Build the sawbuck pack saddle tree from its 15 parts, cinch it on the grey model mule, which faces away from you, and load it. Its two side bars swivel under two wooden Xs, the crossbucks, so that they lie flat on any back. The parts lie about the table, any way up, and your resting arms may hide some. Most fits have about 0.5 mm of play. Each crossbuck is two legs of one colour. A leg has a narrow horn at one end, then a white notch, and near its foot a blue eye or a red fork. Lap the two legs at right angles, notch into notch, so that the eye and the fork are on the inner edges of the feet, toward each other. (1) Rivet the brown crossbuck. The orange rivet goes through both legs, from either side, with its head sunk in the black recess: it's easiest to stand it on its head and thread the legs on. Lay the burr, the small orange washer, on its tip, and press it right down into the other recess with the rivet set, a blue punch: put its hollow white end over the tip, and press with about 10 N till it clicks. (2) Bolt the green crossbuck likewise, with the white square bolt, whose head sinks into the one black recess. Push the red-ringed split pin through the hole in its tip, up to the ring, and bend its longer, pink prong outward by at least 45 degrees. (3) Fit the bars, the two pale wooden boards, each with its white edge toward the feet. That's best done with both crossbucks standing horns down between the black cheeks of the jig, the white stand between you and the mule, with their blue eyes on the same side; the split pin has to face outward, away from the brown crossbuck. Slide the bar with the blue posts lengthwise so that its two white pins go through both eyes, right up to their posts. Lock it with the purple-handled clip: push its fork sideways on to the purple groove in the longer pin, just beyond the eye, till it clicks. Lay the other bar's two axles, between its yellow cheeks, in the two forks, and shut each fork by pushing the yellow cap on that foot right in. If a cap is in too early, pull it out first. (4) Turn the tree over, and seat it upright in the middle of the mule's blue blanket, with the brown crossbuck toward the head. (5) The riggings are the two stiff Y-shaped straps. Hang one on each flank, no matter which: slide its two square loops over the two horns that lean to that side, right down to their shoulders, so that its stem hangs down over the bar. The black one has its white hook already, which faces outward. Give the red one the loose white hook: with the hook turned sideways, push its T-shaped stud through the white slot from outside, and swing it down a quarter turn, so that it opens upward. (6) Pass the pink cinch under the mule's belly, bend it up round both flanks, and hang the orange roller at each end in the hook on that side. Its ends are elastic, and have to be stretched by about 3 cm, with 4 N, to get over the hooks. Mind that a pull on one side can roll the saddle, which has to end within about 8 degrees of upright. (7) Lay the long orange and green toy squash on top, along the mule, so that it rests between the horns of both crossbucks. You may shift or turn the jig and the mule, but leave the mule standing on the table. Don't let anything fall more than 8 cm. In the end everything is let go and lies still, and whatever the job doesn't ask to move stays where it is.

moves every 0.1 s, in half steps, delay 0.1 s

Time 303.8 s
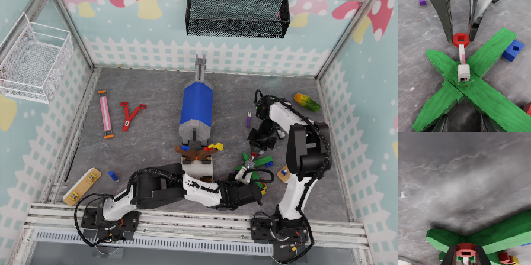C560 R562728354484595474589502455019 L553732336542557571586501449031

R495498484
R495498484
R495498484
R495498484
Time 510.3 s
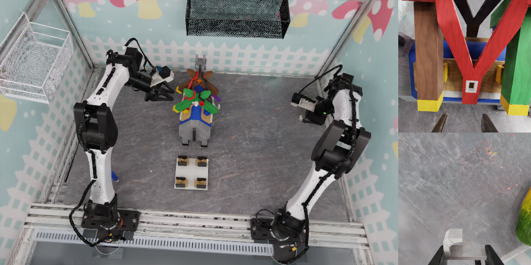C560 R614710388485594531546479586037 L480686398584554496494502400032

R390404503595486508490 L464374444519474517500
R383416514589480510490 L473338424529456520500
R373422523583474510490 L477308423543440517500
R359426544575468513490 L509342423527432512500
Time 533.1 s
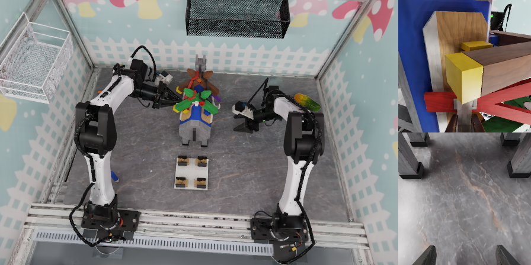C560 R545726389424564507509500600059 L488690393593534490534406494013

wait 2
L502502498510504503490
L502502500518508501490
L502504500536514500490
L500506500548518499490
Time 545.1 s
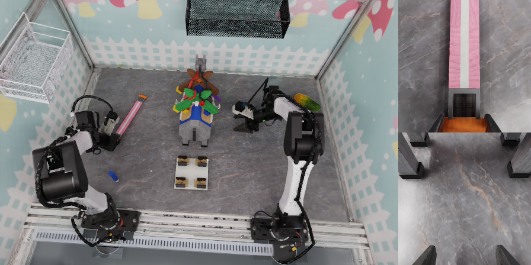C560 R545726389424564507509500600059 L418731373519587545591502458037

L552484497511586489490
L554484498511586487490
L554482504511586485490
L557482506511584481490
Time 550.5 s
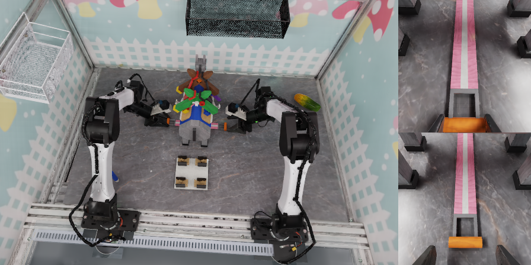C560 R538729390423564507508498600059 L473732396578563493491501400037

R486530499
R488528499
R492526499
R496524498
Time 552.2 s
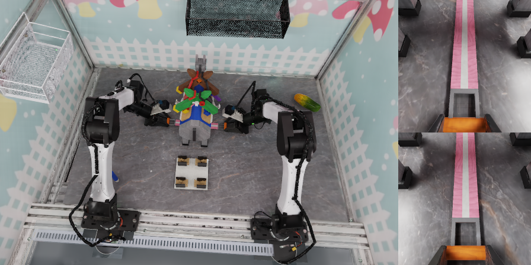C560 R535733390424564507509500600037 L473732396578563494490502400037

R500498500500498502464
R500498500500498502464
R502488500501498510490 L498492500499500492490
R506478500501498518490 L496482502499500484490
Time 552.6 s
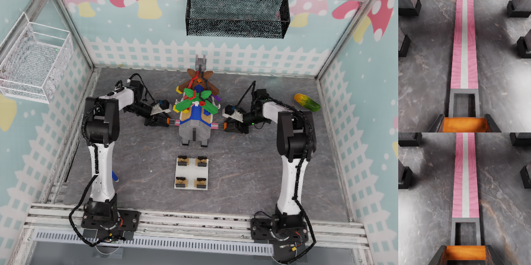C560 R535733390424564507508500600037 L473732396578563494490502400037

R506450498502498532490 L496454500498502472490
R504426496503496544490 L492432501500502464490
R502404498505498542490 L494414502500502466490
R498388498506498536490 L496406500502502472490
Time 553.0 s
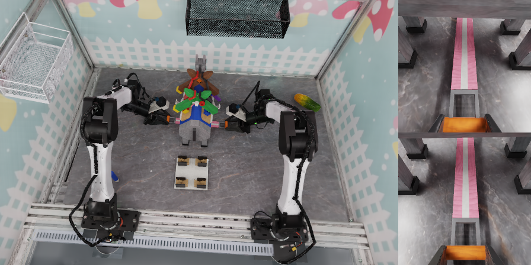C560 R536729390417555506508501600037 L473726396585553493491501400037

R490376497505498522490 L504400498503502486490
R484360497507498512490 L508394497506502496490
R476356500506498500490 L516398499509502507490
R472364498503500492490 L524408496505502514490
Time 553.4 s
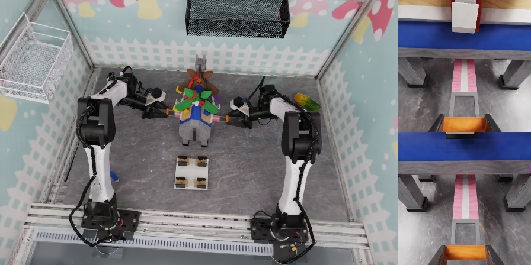C560 R536717391412548507507500600037 L474711397589546493492502400037

R471394492497500488490 L522436495501502518490
R477422488497502486490 L518460495501502520490
R489448487497502490490 L506486496501502516490
R495460488500502494490 L500498496503502512490
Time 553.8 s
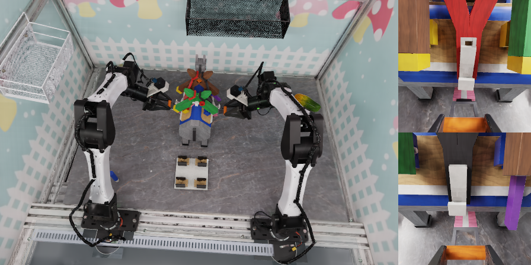C560 R532705392415552506507500600037 L477699397586550494492502400037

R497462490 L498500498505502510490
R497462492 L496498500505502508490
R498462494 L496498500507502508490
R498462494 L496498500506502506490
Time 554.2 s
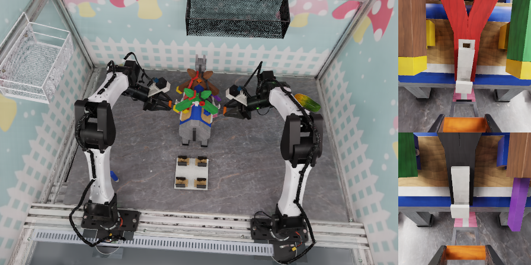C560 R532704391415553505507501600037 L478700396585552493492500400037

R498464496 L496498502506502506490
R498472498 L496498502504502504490
R498484500 L498498504
R498496500 L498500502
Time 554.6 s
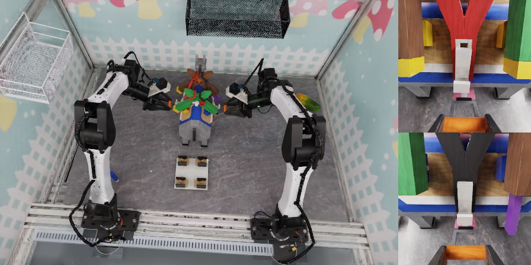C560 R532700391416554507508500600037 L477699396584554493491502400037

hold
L500504502
L502504502
L502504502
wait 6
R498494500 L502494502
R496486500500502500490 L506486502
R494474498 L508472503500502500490
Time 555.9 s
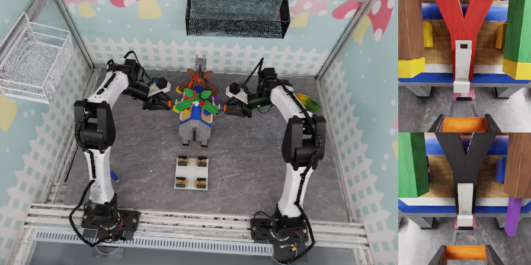C560 R532700391416554507508500600037 L477699396584554493491502400037

R490462499500506500490 L512462505500504498490
R484456499 L516460505
R478454501 L520468505
R478462503 L520478503
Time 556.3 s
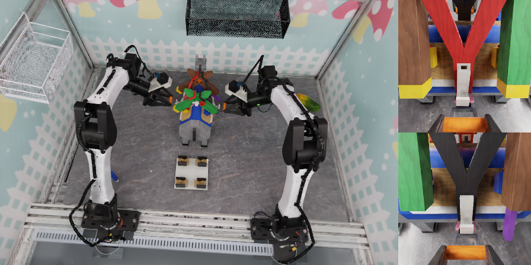C560 R530696390416554508509499600037 L479692396584554492489502401037

R480466503 L520480503
R488474503 L516486503
R494478502 L512490503
R496480502 L508492503
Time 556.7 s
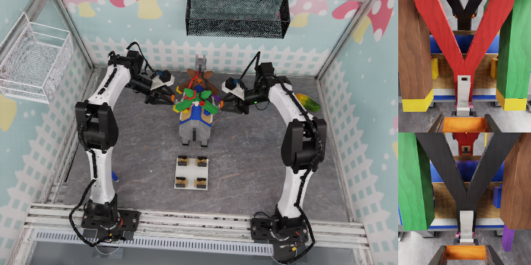C560 R528693391417555508510500600037 L481690396583555492489502401037

R496480502 L506494504
R498482502 L506494504
R498482502 L506494504
R498484502 L506494504
R498486502 L504496504
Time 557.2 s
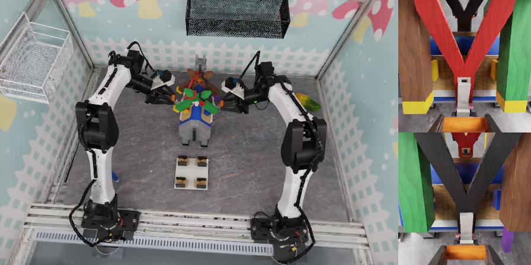C560 R527692391417555508510500600037 L482690396583555492489502401037

R500490502 L502496504
R500492502 L502496504
R500494502 L502496502
R500494502 L502496502
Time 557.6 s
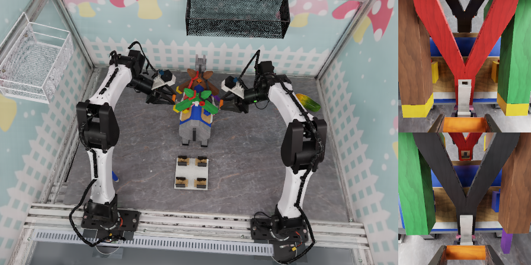C560 R527692391417555509510500599037 L482690396583555491489502401037

R500494502 L502496500
R500496502 L502496500
R500496502 L502496500
R500496502 L502496500
R500496502
hold
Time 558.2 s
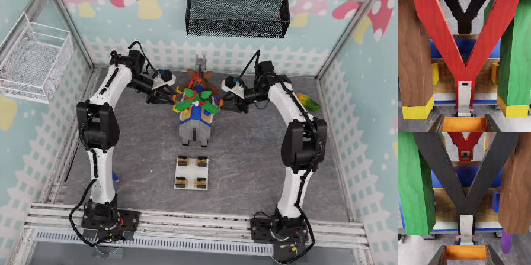C560 R527691391417555509510500599037 L483689396584554491489502401037

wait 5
R494498502 L504500500
R488498503 L510500499
R480500503 L518502499
R478504505 L520504499
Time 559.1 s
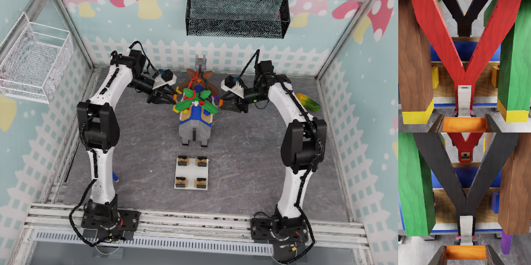C560 R526691391417554509510500599037 L484689396584554491488502401037

R480504505 L516504499
R482508505 L512504499
R482512505 L514504499
R480514505 L516504499
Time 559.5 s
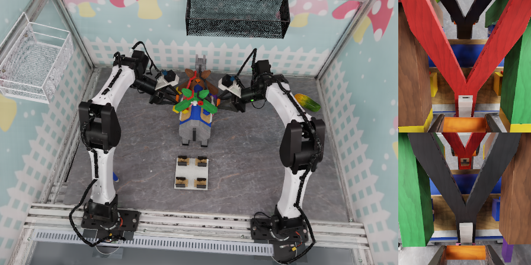C560 R524690391416554509511501599037 L486690396584553491488501401037

R484520505 L514506499
R490526503 L514512499
R494526502 L512512501
R494528502 L512510501
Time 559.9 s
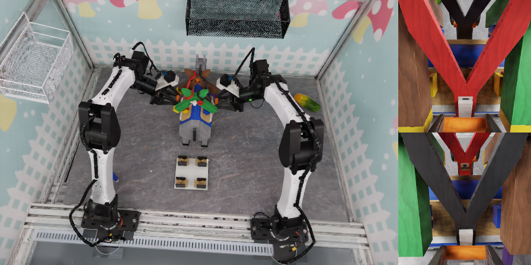C560 R522690391416553509510500599037 L486690396585552491489502401037

R494528502 L512512501
R494528502 L512512501
R494528502 L512512499
R494528502 L512512501
R496526502 L512512501
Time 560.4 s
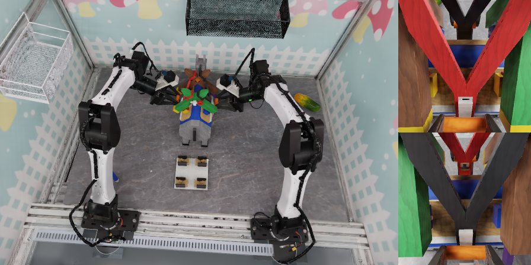C560 R522690391415553509511500599037 L486690396585552491489502401037

R496520502 L512512501
R500516502 L512512499
R502516502 L512512499500498506490
R502516500 L512512499500498506490
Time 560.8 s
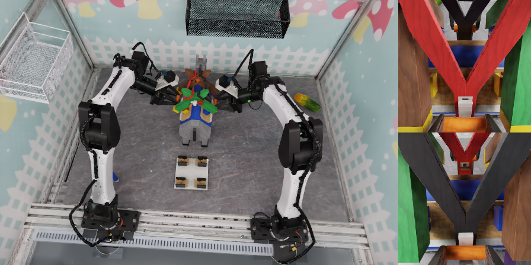C560 R521691392415552509511500599037 L486690396585552491489502401037

R502514500 L512512499500498506490
R502514500 L512512501500498506490
R502514500 L512512501500498506490
R502512500 L512512499500500506490
R502512500 L512512499500500506490
R502512500 L512512499500500506490
R502510500 L512512499500500506490
R502510500 L512512499500500506490
R502510500 L512512499500500506490
R502508500 L512512499500500506490
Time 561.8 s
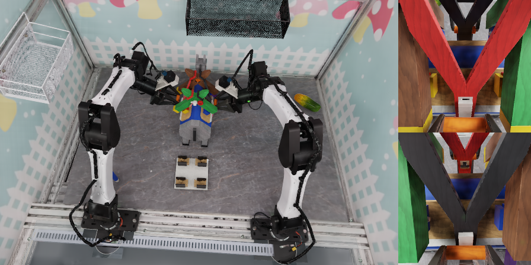C560 R521692392416553509511500599037 L486690396585552492489502401037

R502508500 L512512499500500506490
R502508500 L512512499500500506490
R502506500 L512512499500498506490
R500506500 L512512499500498506490
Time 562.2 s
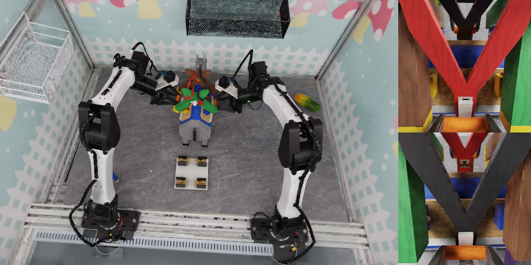C560 R521692392416553509511499599037 L486690396585552492489502401037

R500506500 L512512499500500506490
R500506500 L512512499500500506490
R500504500 L512512499500500506490
R500504500500500500514 L512512501500500506514
R500504500500500500509 L510512501500500506509
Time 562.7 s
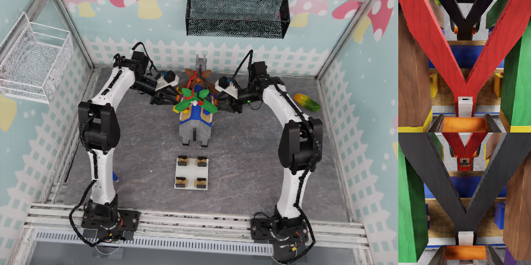C560 R521692392416554509511499599037 L486690396585551492489502401037

R500504500500500502508 L512512501500500506508
R500496504 L506516496497498508500
R504492506 L502516498497498510500
R504490506 L496516498497498510500
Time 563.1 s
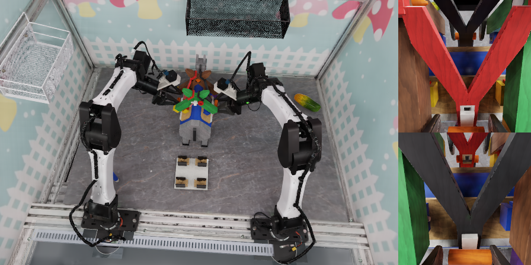C560 R521694391417555509510500599046 L488689396586550492489503401045

R504490504 L494516498499498510500
R500490502 L492516499499498508500
R498492500 L492514499499498508500
R498492500 L492512501498498506500
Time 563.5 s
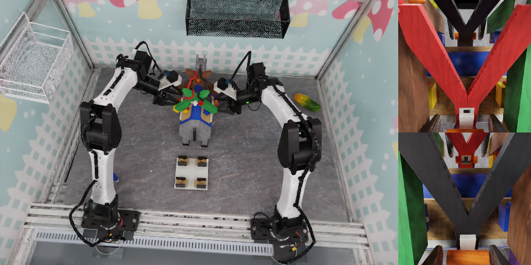C560 R521694391417555509510499599046 L489690396585552492489503401045

R500492500 L492510499
R500492500 L494506498
R500494500 L496504498
R498494500 L498496498
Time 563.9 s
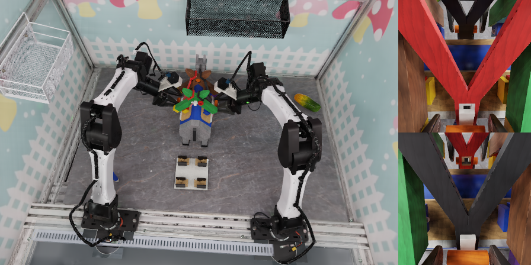C560 R521694391416554509510499599046 L488692396584554492489503401045

R498496500 L500494498
L500496496
L502494496
L500494496
L502496496
L502496496
L502494498
L500496498
L500496498
L502496498
L502496498
L502496498
L500496498
R508498499 L496492498
R514494499 L488488499
R530484496 L474478502
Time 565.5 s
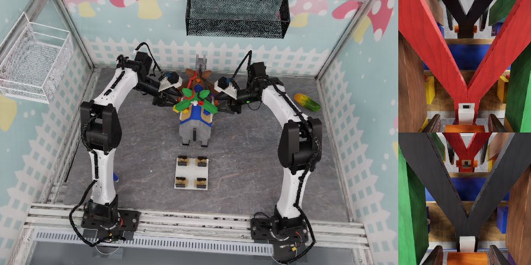C560 R521693391416553509510499599046 L488692396583554492489502401045

R546476493 L458468507
R560470492500500498500 L447460512
R563468490 L442468508
R574482501501502490510 L456486501
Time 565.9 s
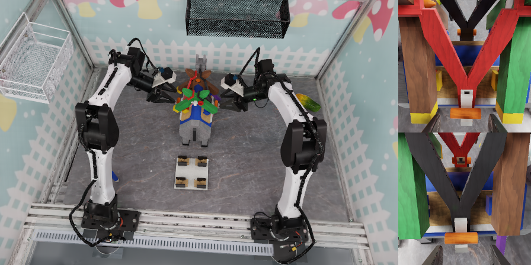C560 R528689393416554511512499599046 L482685397584554494490505401045

R585500512501508484509 L468504498492504501500
R606534533500516472521 L484520499490504501500
R626562552501524462516 L492528501490504501500
R642574559501530454510 L494528504492504501500
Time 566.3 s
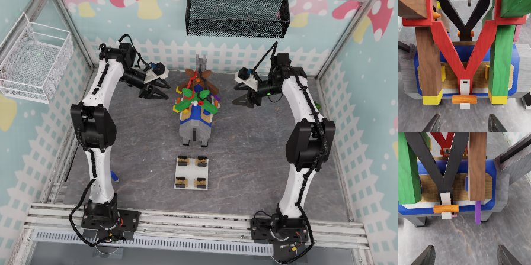C560 R541686397420557518519494598065 L477681396584554494490505401045

R652576560503532450500 L495526508494502500500
R660568553502534448500 L495526510
R664562551502534448500 L495526510
R669558543500534446500 L497522510
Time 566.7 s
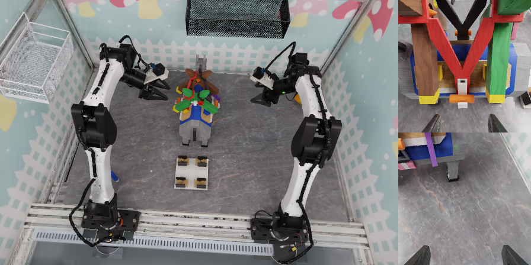C560 R564695407437571531534489593071 L477682396584554492489504401045

R673556540500532446500 L498514506
R678554530498532446500
R682550522496532446500 L500496500
R683546510494534446500 L500496500
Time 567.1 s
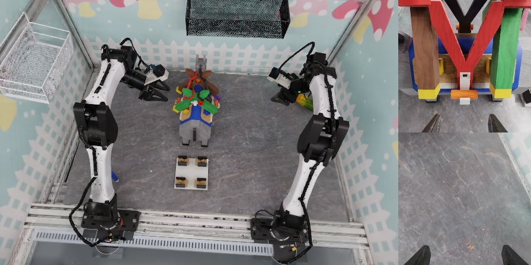C560 R589701413461583541547480586071 L477685397584554491488502401045

R685540504493534448500 L500496500
R680538496493532448500
R678536490491532451500
R650542490491526457500
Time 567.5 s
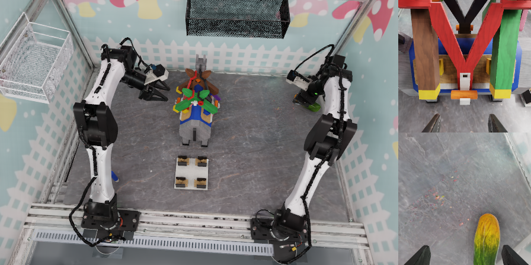C560 R615706413486589543556472578071 L477684397584554491488502401045

R622546498491520462500
R579544507494512472500
R549538513497506478500
R531522510499502484500
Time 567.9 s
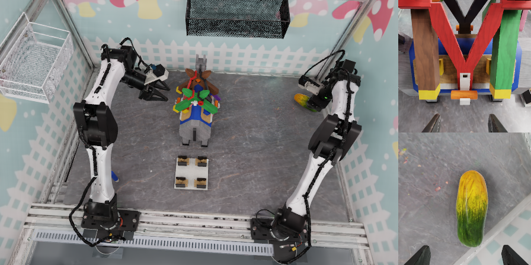C560 R631713412501592540561468573071 L477684397584554491488502401045

R525508508501502486500
R520504505499500488500
R518504503499500488500
R516506503499500488500
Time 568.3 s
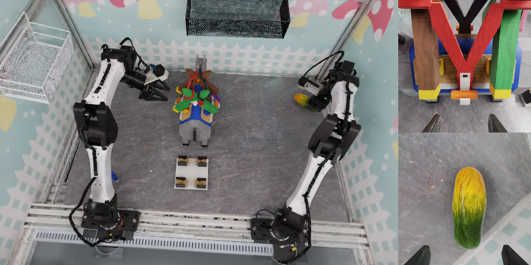C560 R632714413503592540560466572071 L477684397584554491488502401045

R516506501497500490500
R514508499497500492500
R510508499498500494500
R504504500
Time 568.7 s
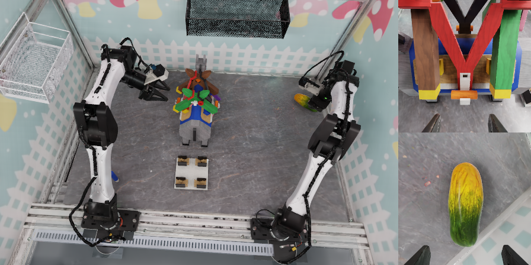C560 R634715413506592540559465573071 L477684397584554491488502401045

hold
hold
hold
hold
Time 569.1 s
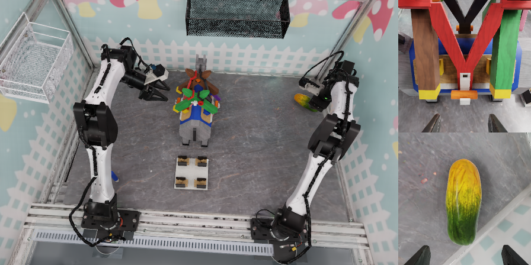C560 R635715413508592540559464572071 L477684397584554491488502401045

hold
hold
hold
hold
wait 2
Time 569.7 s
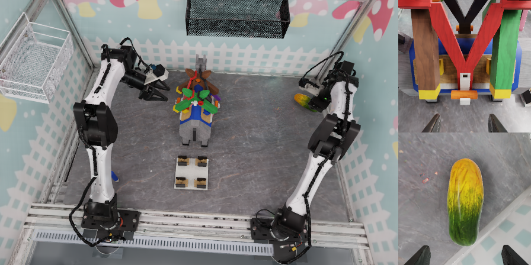C560 R635715413508592539559464573071 L477684397584554491488502401045

hold
R494506506
R491514513502502502500
R488530523502504502500
R482544531502506504500
R482542527500506504500
R486544525500506504500
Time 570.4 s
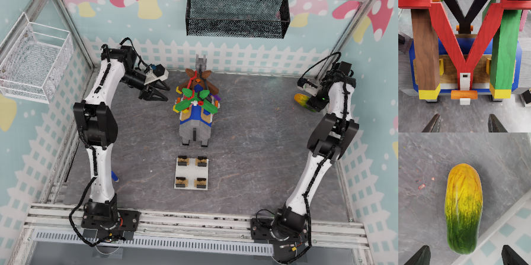C560 R633718416507591540559464572071 L477684397584554491488502401045

R493538522
R499528520
R501526518
R499522518
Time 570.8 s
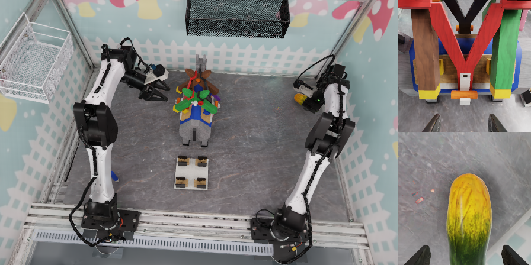C560 R632724418507592539561465571071 L477684397584554491488502401045

R499518520
R499514520
R499506520
R501506520
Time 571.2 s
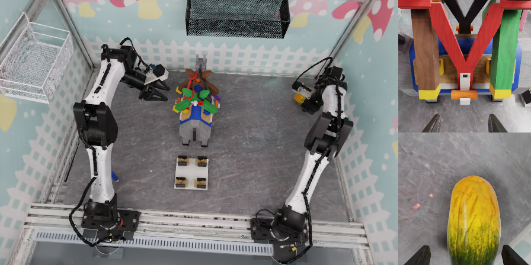C560 R632728418506592538561466571071 L477684397584554491488502401045

R501506520
R501506518
R499504514
R499498514
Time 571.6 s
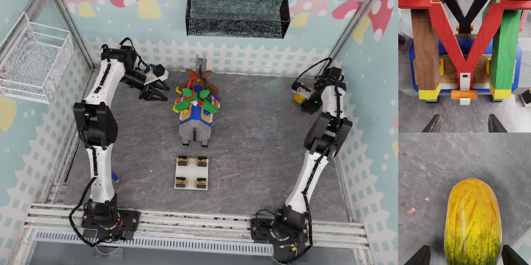C560 R633730419506592539561466571071 L477684397584554491488502401045

R499496514
R499494512
R499496512
R499498510
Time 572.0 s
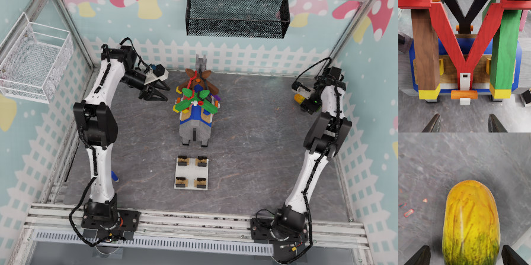C560 R633729420507592539561465571071 L477684397584554491488502401045

R498500506
hold
hold
hold
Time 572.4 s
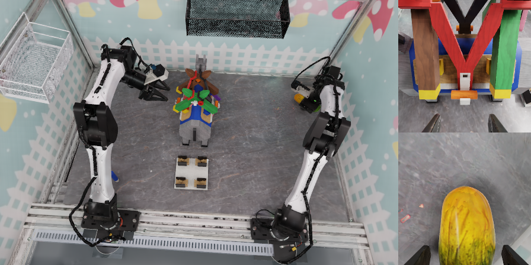C560 R632729421507591540562464570071 L477684397584554491488502401045

hold
R502502498498500500460
R502502498498500500460
R500502498498500500460
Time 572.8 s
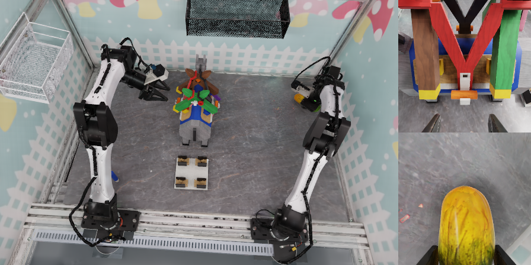C560 R632729421508591540562464570050 L477684397584554491488502401045

R500500498498500500460
R500500498498500500460
R500500496498500500460
R500500496
